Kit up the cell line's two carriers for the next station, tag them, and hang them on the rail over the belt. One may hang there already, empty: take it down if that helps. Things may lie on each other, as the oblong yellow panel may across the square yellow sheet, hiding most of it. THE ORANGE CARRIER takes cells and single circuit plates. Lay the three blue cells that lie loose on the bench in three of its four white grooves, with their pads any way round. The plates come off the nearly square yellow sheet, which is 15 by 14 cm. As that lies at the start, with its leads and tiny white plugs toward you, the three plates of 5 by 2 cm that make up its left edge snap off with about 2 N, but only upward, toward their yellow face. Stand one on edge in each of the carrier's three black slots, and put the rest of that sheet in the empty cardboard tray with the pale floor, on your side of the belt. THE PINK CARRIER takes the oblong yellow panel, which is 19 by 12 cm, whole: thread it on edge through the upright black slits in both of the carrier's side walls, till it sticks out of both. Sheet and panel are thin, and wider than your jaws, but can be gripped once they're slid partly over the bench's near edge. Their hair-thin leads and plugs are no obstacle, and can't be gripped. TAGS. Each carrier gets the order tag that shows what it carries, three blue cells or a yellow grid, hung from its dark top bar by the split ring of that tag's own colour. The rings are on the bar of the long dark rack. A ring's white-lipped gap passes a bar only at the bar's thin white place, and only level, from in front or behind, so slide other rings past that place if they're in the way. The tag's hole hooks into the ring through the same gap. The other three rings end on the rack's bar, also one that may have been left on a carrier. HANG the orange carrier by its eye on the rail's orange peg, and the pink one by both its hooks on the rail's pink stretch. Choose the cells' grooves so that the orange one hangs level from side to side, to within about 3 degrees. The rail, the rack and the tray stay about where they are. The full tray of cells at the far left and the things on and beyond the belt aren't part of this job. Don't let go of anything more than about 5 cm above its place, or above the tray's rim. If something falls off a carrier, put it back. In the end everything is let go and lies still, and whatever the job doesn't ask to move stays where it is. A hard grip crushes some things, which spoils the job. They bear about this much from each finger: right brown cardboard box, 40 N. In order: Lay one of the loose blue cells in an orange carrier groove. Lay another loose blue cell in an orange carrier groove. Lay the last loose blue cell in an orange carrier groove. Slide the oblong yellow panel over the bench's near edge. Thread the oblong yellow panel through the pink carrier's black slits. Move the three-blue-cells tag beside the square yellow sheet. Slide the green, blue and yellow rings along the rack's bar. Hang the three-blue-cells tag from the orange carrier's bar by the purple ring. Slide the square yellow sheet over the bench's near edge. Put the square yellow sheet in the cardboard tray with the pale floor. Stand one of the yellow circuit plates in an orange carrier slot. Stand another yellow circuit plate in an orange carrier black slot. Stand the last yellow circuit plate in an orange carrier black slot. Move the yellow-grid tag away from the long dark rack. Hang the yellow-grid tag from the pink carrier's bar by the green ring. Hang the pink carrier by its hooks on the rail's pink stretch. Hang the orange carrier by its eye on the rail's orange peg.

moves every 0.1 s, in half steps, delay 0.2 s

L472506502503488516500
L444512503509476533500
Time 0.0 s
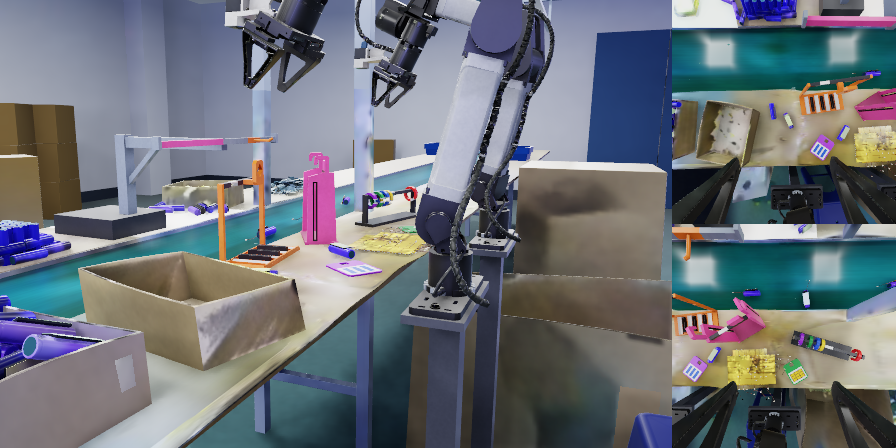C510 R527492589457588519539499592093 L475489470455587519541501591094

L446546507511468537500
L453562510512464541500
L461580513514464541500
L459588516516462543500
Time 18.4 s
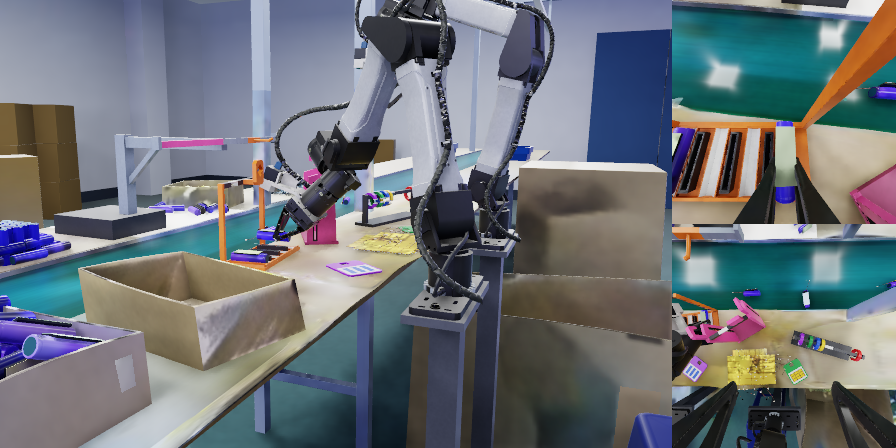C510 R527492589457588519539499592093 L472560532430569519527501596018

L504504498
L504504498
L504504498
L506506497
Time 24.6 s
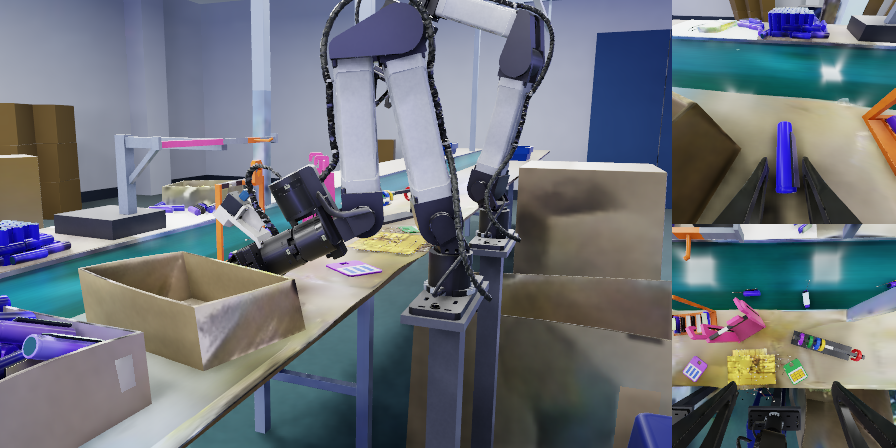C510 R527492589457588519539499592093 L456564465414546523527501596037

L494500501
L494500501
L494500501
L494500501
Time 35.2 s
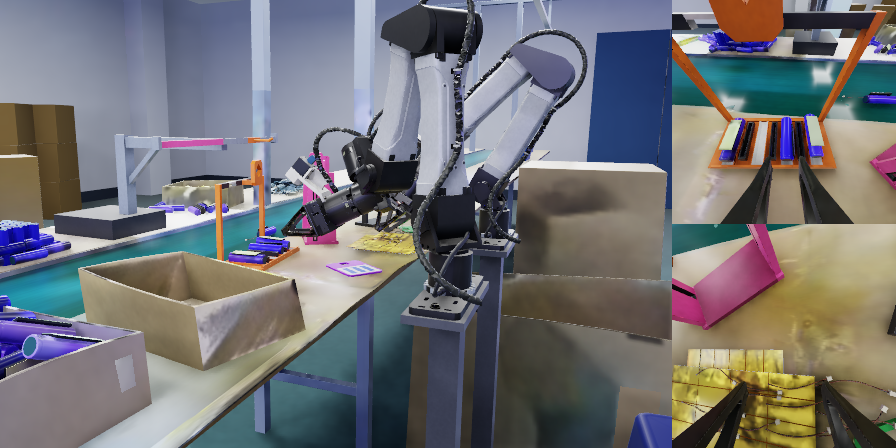C510 R527562570442581504534520592074 L478553517413543526529501596030

R510518497499506492500
R509518489499506490500
R509518483499506490500
R508518481497506490500
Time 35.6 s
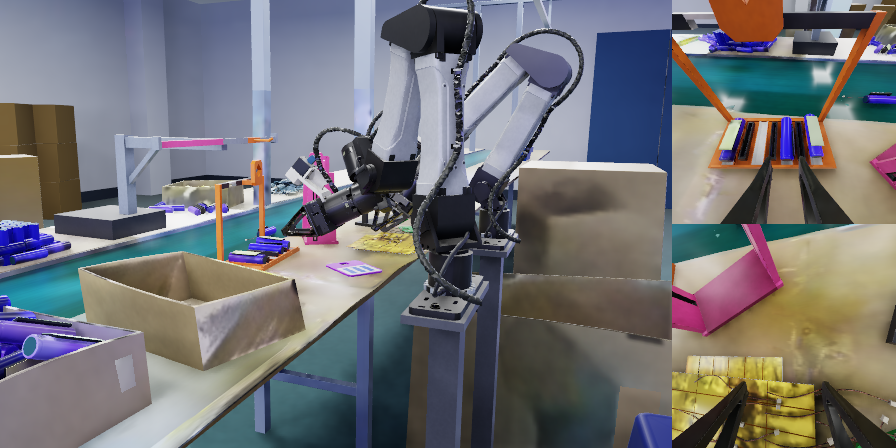C510 R525562570441581505535519592074 L478553517413543526529501596029

R511518483497506490500
R510518481497506490500
R510518479497506490500
R510518479497504490500
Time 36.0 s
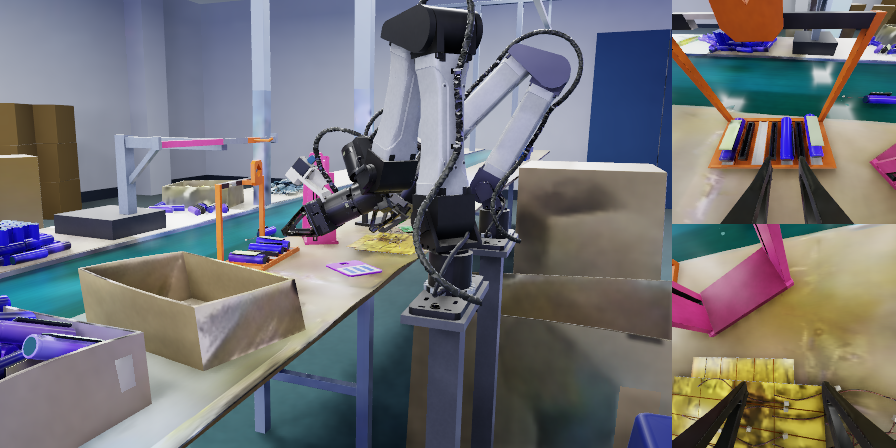C510 R524562567441581506535519592074 L478553517413543526529501596029

R510518479497504490500
R510516479497504490500
R510516477499500492500
R508516479499498492500
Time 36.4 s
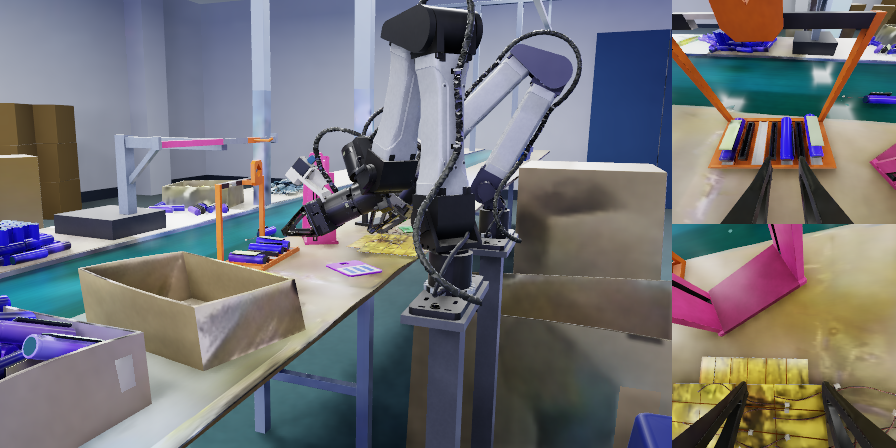C510 R523562563441581505534519592074 L478553517413543526529501596029

R508516479499496492500
R508516477499492490500
R506516473499490490500
R506516471499486490500
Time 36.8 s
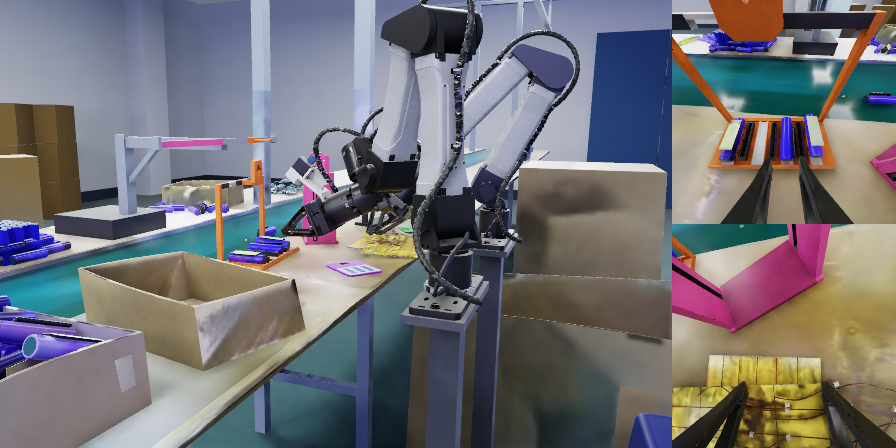C510 R522562560441580503531519593074 L478553517413543526529501596029

R507516469499484490500
R507516467497482490500
R507516465497480488500
R509516463497478488500
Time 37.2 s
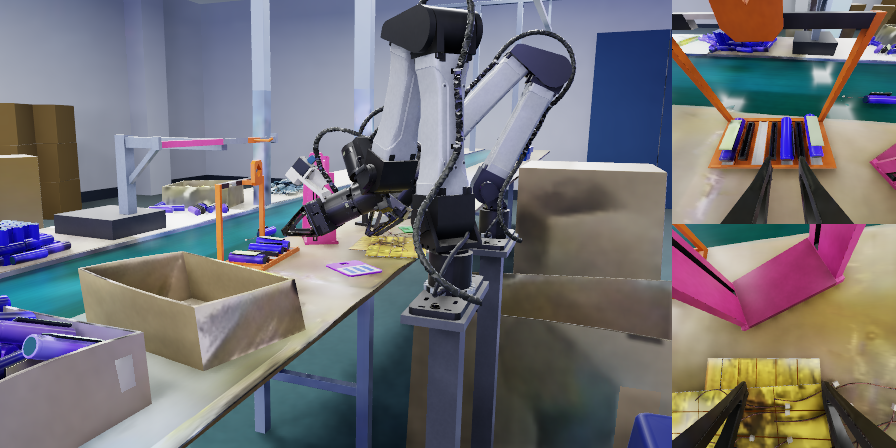C510 R520562556440580501525518595074 L478553517413543526529501596029

R511516461497478488500
R513516461497478488500
R513516461497476488500
R513516463497476488500
